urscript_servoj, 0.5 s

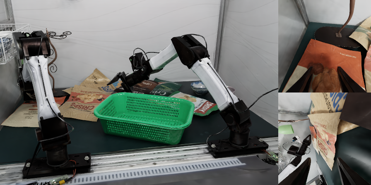R joints 30 138 102 -2 -37 64, 478 96 84, 24 84 -49, -11 -48 -87, 63. L joints 20 120 64 19 13 9, 508 456 53, 81 6 -58, 9 -100 2, 56. Camera -674 168 507, 92 -16 -36, -17 -98 0
servoj([0.5282, 2.4072, 1.7798, -0.0303, -0.6475, 1.1089]) # right
rq_move(73) # right
servoj([0.3509, 2.0893, 1.1189, 0.3281, 0.2318, 0.1546]) # left
rq_move(91) # left

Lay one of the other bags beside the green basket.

servoj([0.5446, 2.4895, 1.8174, 0.0488, -0.6917, 1.1660]) # right
rq_move(76) # right
servoj([0.3525, 2.0901, 1.1196, 0.3250, 0.2380, 0.1585]) # left
rq_move(93) # left
